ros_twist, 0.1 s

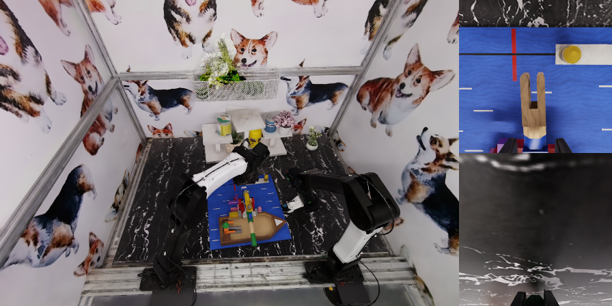R 257 -298 22, 2 -43 -90, 100 8 -1, 12. L 339 7 129, 29 2 -96, 11 -99 1, 30. Camera -145 74 863, 66 -1 -75, -3 -100 -2

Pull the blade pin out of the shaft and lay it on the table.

right_twist: {linear: {x: 0.000, y: 0.000, z: 0.000}, angular: {x: 0.00, y: 0.00, z: 0.00}}
right_gripper: {position: 0.000}
left_twist: {linear: {x: 0.000, y: 0.000, z: 0.000}, angular: {x: 0.00, y: 0.00, z: 0.00}}
left_gripper: {position: 0.029}
